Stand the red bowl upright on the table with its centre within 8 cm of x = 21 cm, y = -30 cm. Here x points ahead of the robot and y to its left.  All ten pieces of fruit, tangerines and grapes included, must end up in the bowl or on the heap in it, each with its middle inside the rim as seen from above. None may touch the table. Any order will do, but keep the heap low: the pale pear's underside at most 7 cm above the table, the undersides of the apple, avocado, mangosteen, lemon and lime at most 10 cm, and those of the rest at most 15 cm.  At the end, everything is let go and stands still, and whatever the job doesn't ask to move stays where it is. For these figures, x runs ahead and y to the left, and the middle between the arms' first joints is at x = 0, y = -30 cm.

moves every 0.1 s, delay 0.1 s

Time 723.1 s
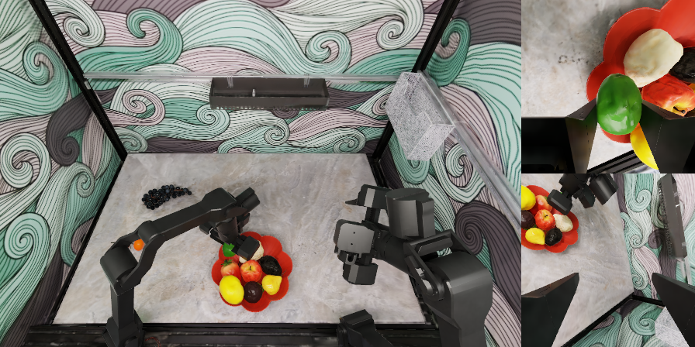C549 R547627325470567568519435573086 L477702346501600499584499445036

hold
L500506500
L500512501
L500515501
L500515501
L500514500
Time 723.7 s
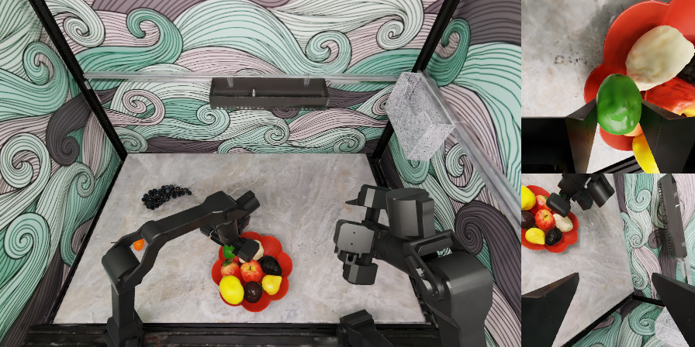C549 R547627325470567568519435573086 L477708346501600499584499445036

L500508500500500500519
L500503500500500500519
L500500500500500500518
hold
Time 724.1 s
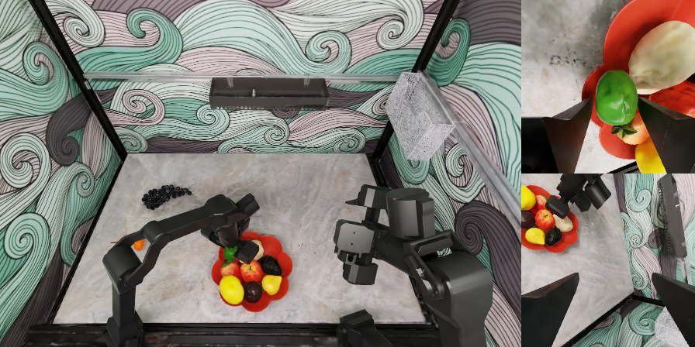C549 R547627325470567568519435573086 L477709346501600499584499445054

hold
hold
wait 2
L500494500
L500488500
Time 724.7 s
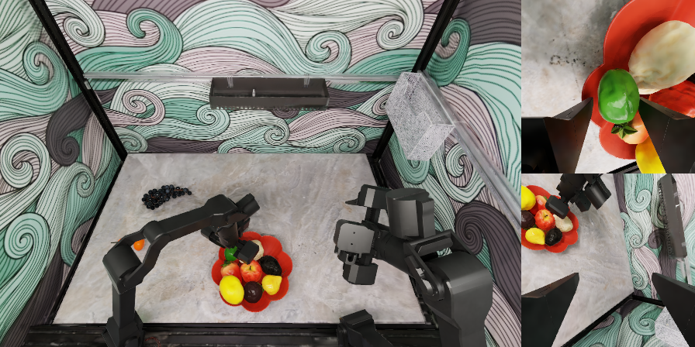C549 R547627325470567568519435573086 L477709346501600499584499445053

L500485500
L500485500
L500484500
L500484500
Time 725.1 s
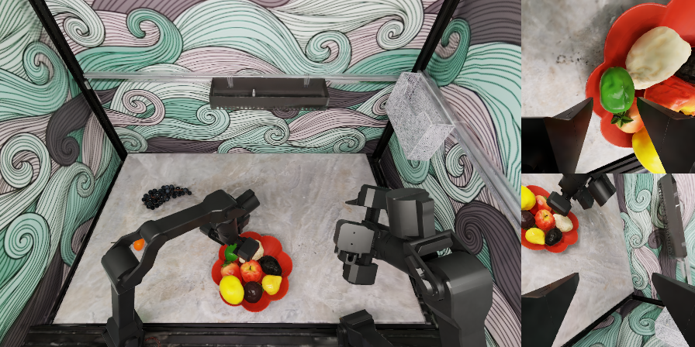C549 R547627325470567568519435573086 L477703346501600499584499445053

L500485500
L500490500
L499490500500500500516
L499488500500500500516
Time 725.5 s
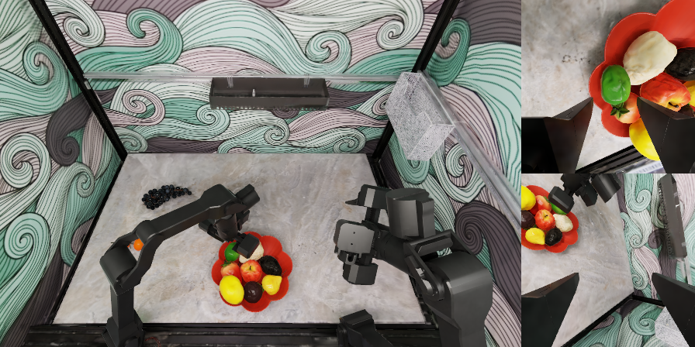C549 R547627325470567568519435573086 L477697346501600499584499445067

L500492500500500500506
L500497500
hold
hold
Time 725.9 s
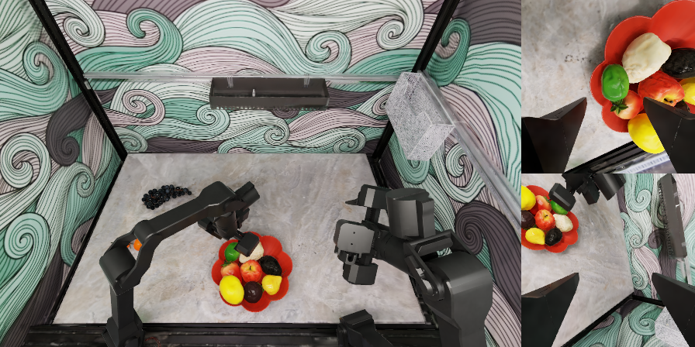C549 R547627325470567568519435573086 L477696346501600499584499445068

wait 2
L497500503500497500500
L487501509500490500500
L473504518500479500500
L459506525500469499500
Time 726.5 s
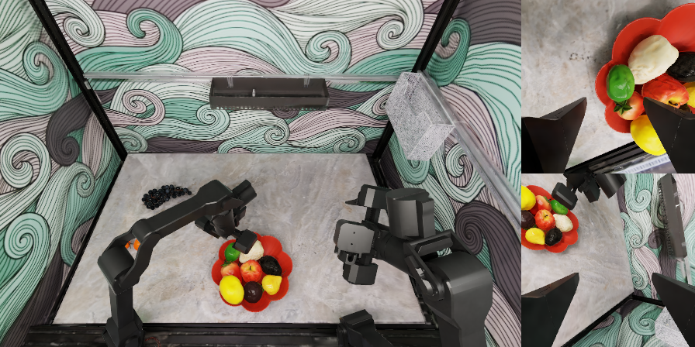C549 R547627325470567568519435573086 L472696349501600499590499457068

L446506529500461499500
L435507528499454499500
L427509525499449499500
L422510518499446499500
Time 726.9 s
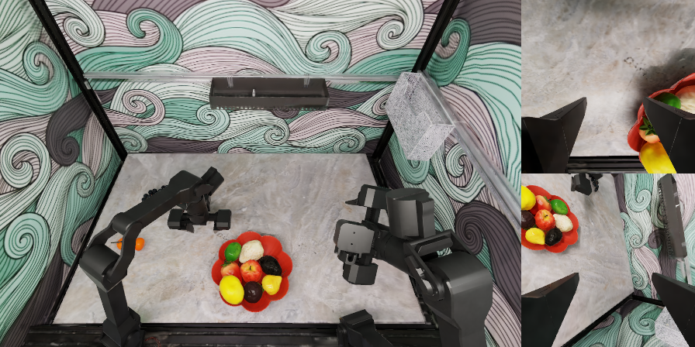C549 R547627325470567568519435573086 L447699360501600500599499517068

L420510510500446499500
L422511502500446499500
L426510495500447499500
L434509489500452499500
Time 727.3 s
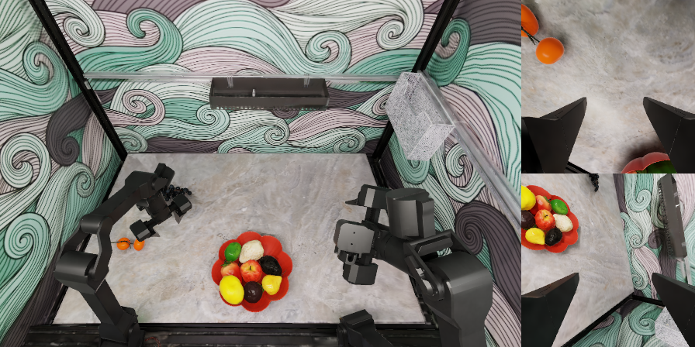C549 R547627325470567568519435573086 L414704360501600501553499585068

L443509486501457499500
L454508485501465499500
L467506487500473499500
L481503492500484499500
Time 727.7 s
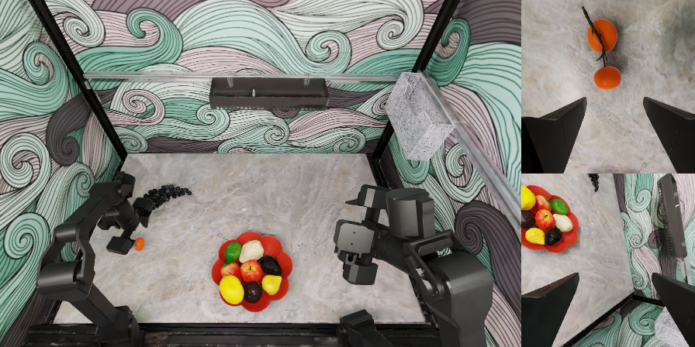C549 R547627325470567568519435573086 L398706355500600502513498599068

L493501497500494500500
hold
hold
hold
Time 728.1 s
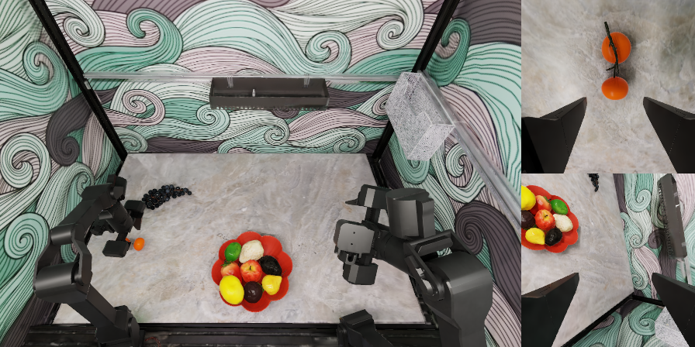C549 R547627325470567568519435573086 L397706355500600502508498600068

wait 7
L500506502
L498512503
L499513504
L499513502
L500514501
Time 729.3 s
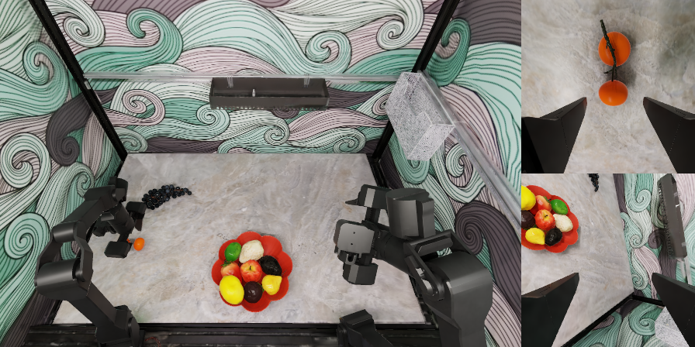C549 R547627325470567568519435573086 L396712356500600502508498600068

L500515501
L500515500
L500513500
L500512501
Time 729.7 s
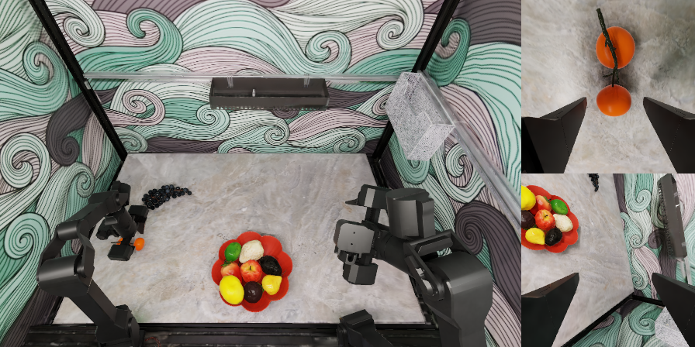C549 R547627325470567568519435573086 L396717356500600502508498600068

L500511501
L500506500500500500460
L500501500500500500460
L500500500500500500460
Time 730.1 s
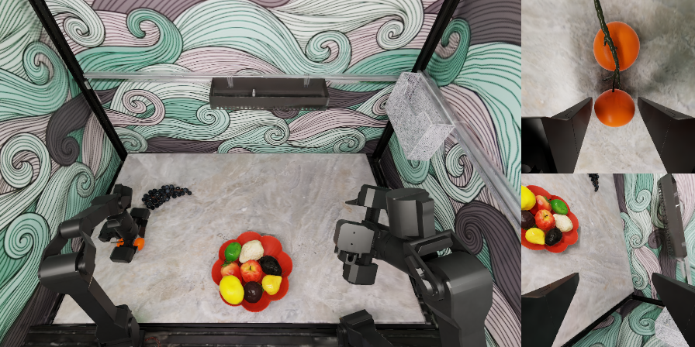C549 R547627325470567568519435573086 L396719356500600502508498600039

L500500500500500500463
L500500500500500500465
L500500500500500500465
L500500500500500500465
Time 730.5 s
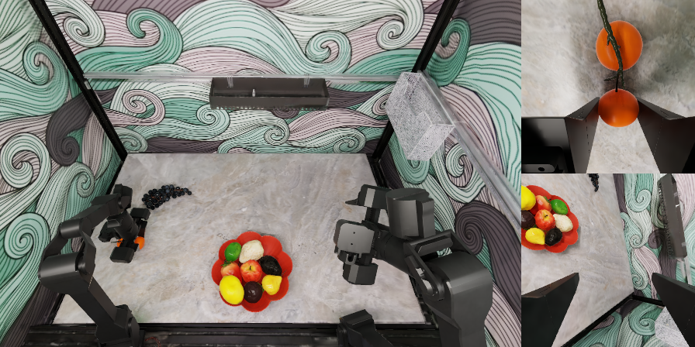C549 R547627325470567568519435573086 L396719356500600502508498600036

L500494500
L500488500
L500485500
L500484500
L500485500
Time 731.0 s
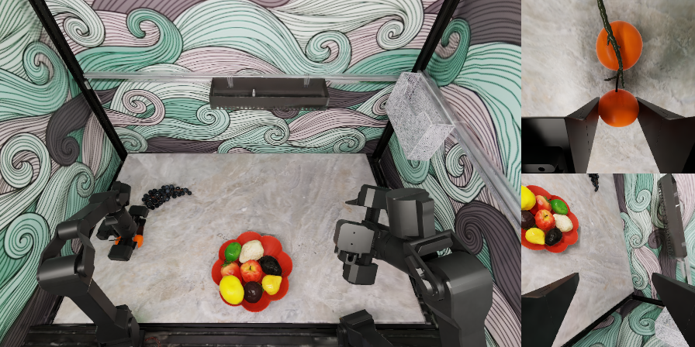C549 R547627325470567568519435573086 L396714356500600501508499600036

L500485500
L500492500
L500497500
hold
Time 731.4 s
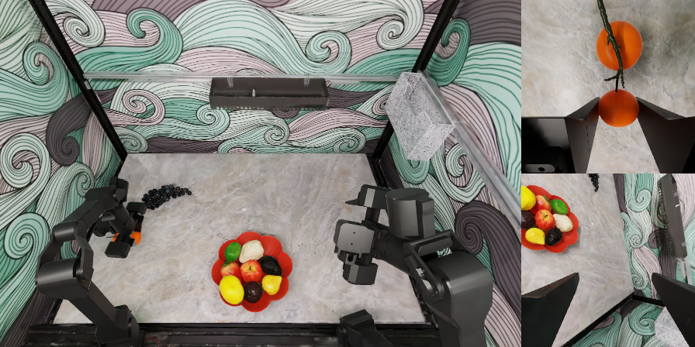C549 R547627325470567568519435573086 L396711356500600502508498600036

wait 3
L503500502
L509497508501502500490
L519495516501505500490
L531493523501507500490
L542491527502509500490
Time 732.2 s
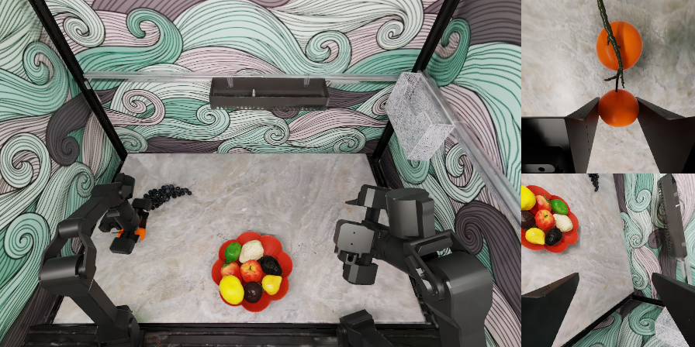C549 R547627325470567568519435573086 L405709363500600503515497599036

L553489528502510500490
L565488527502511499490
L576488523502513499490
L586488517502514498490
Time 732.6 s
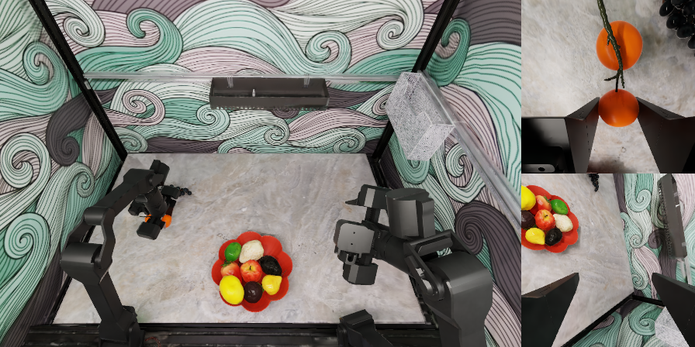C549 R547627325470567568519435573086 L432705373502600505531494595036

L594489508502514498490
L598490497502514498490
L599491486502515498490
L598492474502515498490
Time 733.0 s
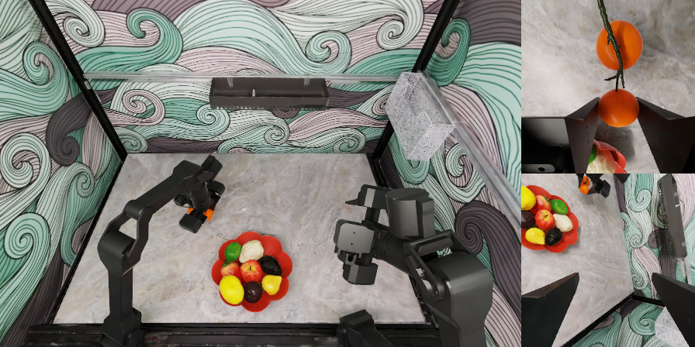C549 R547627325470567568519435573086 L465701372505600507547491588036

L595493464501514497490
L586495456500513497490
L576496451500512497490
L566497450500511498490
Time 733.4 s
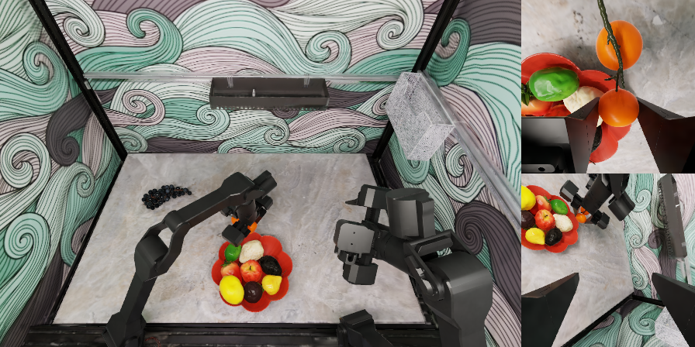C549 R547627325470567568519435573086 L504699353510599507564488576036

L555498452500509498490
L541498458500507498490
L528499468500505499490
L516499481500503500490
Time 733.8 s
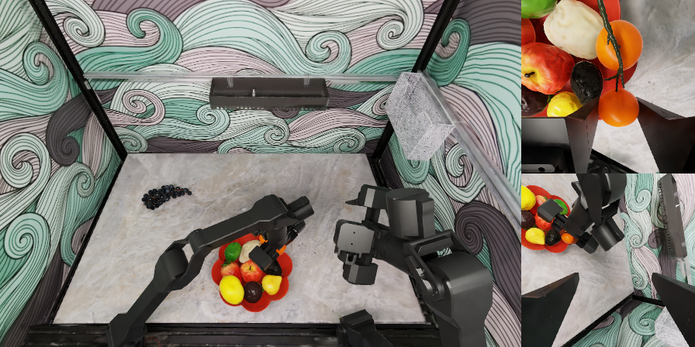C549 R547627325470567568519435573086 L518699339512599506571487570036

L506500493
hold
hold
hold
